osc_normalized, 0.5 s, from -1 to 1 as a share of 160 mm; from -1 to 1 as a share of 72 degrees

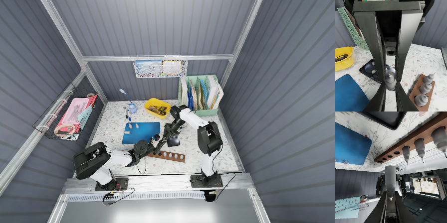R 242 -45 157, -42 61 -67, -83 -56 1, 15. L 236 -36 122, 55 -80 -24, -83 -56 -1, 19. Camera -130 -60 892, 63 -1 -77, -3 -100 -1

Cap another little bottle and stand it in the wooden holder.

[-0.009, 0.010, -0.032, 0.111, 0.078, 0.003, 0.80, -0.001, -0.004, -0.001, 0.000, 0.000, 0.000, 0.69]
